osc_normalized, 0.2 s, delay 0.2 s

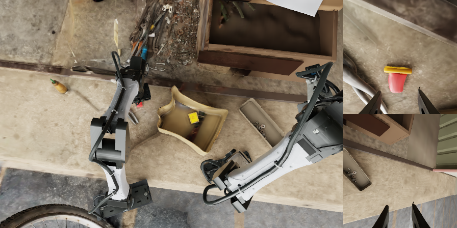R 72 -424 397, 24 -67 -70, -22 -74 63, 30. L 382 48 44, 7 1 -100, -6 -100 -1, 48. Camera 16 20 972, 27 -9 -96, -31 -95 0

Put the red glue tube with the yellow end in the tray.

[0.000, 0.000, 0.000, 0.000, 0.000, 0.000, 0.36, -0.018, 0.021, -0.087, 0.003, 0.004, -0.053, -0.07]
